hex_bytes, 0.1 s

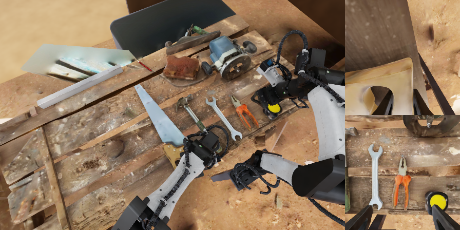R 345 594 334, -21 91 36, 87 1 49, 81. L 66 753 76, -4 100 -7, 25 -6 -97, 27. Camera 784, 0 92 38, 100 0 0

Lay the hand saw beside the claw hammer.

8008008008008008001FB7FE8008138067FD7ECFFF
